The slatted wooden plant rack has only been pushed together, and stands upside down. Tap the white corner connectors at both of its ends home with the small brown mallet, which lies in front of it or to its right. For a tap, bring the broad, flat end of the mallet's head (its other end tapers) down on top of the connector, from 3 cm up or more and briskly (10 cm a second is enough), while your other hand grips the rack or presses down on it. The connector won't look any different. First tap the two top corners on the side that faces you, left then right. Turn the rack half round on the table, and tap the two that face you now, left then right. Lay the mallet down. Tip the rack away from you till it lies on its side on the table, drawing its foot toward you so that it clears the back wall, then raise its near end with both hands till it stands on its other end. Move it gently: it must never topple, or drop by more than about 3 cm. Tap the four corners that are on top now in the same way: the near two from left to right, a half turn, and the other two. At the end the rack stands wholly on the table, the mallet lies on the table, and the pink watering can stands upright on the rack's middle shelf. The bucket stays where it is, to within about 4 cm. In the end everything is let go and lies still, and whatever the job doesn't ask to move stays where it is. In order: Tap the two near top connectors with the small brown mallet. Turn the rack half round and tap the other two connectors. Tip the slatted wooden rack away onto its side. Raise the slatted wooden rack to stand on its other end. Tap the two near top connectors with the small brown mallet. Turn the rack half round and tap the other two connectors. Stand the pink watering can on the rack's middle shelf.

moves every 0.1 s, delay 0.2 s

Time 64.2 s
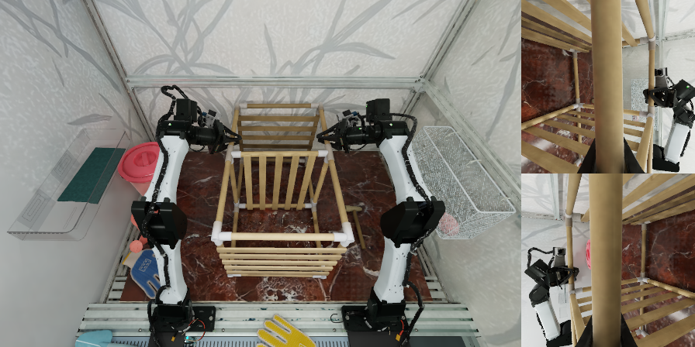C551 R550645404415540534542591498016 L483646404585541532544410500017

L496499501
L496499501
L496499501
L496499501
L496499501
R501503500 L497502502
R501506501499500500490 L497504502499499500490
R501508502 L498507502
R500510502498500500490 L499510503498499500490
R500510502498500500540 L499510503498499500540
R500510502498500500540 L498509502498499501540
R499511503498501499540 L500511500499501502540
R491514502498500497527 L518515490498506503527
R487515501498500496521 L531517485498510504520
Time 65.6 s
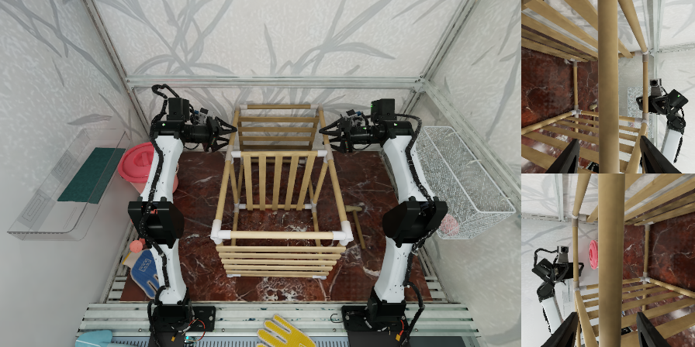C551 R555643405414536535538592498060 L473644409583538541540408505060

R486515501497500496508 L533519483497510504508
R491514501498500496500 L528519484497509504500
R498509503499502496500 L516519488497507504500
R503508504499502497500 L505512493499504504500
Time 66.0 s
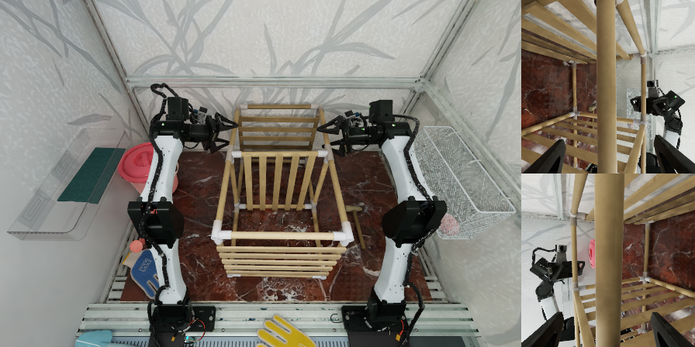C551 R551645404413537533539592498080 L479644408585538537540408503079

R511501500500502499500 L492502494501501502500
R518495496500502501500 L483495494502499501500
R528487490501502502500 L470486491503497499500
R538479484503503504500 L462477485504497497500
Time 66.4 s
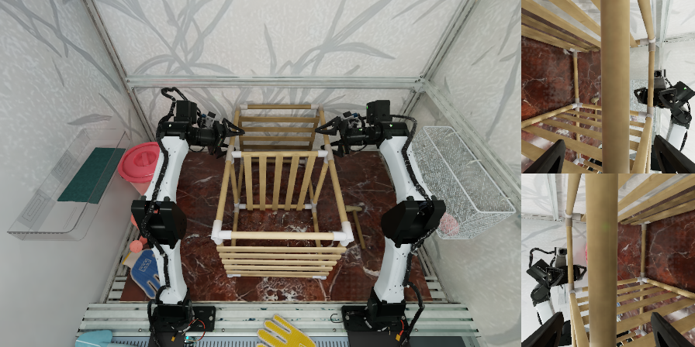C551 R551646405415540534541591497080 L482648405585541532543410503079

R542474480505501504500 L459469480507498496500
R539473477506499505500 L462465478509500495500
R525483482512495503500 L475476482514503497500
R513494486516493501500 L486487488518506499500
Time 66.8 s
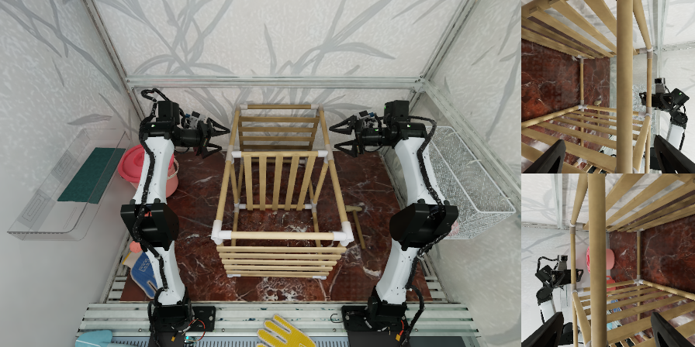C551 R564642403417538541541591497080 L469644403583540538542409503079

R504503488522492500492 L496497491523507501492
R501505492528491499492 L499499496529507502492
R502505495532492498489 L497498496533506502489
R504501497536492497493 L495492497537506502494
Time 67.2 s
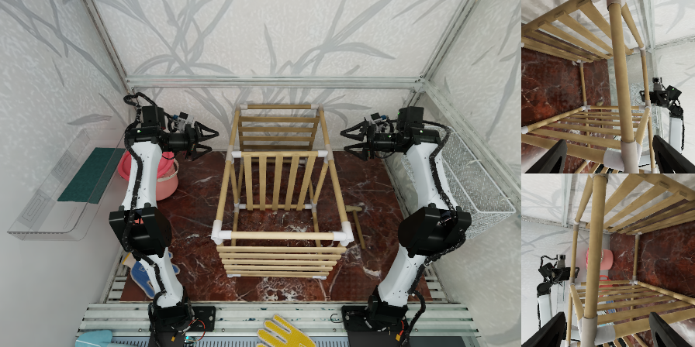C551 R569644398416534542541591507075 L462645399584536540542409493074

R508501497537493497491 L491490498539505503491
R509501497537493496495 L489490499540505503494
R507504495537493496495 L491496497539505504494
R505507494537493495500 L494501495539506505500
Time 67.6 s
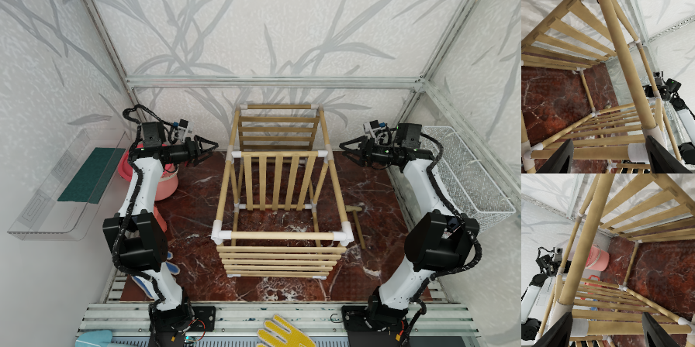C551 R570651396415526546543585531063 L461651397586527544543415469063

R502511490537493494500 L497505491538506506500
R501511489537493493500 L499507489539506507500
R500512485537494493500 L501507486539506508500
R500512484537494492500 L502507484540505509500
